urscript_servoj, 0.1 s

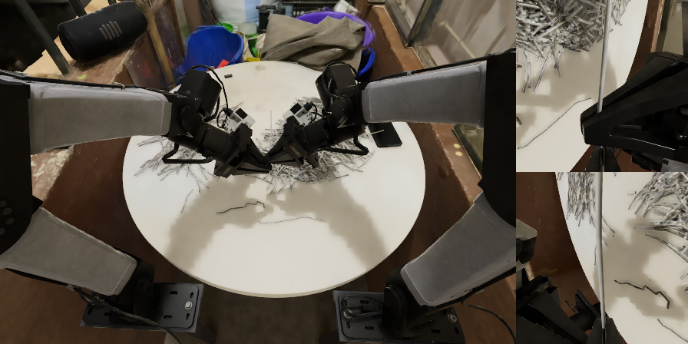R joints 18 93 55 -29 -50 29, 275 2 120, -1 81 -58, -2 -58 -81, 3. L joints -19 85 48 -28 51 -32, 245 11 128, -1 -82 -58, 2 -58 82, 4. Camera -84 -2 549, 60 5 -80, 5 -100 -3
servoj([0.3137, 1.6253, 0.9599, -0.5030, -0.8752, 0.5132]) # right
rq_move(247) # right
servoj([-0.3343, 1.4758, 0.8368, -0.4876, 0.8920, -0.5551]) # left
rq_move(244) # left

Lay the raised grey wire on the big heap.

servoj([0.3129, 1.6252, 0.9612, -0.5009, -0.8728, 0.5105]) # right
rq_move(255) # right
servoj([-0.3309, 1.4730, 0.8434, -0.5013, 0.8939, -0.5485]) # left
rq_move(164) # left
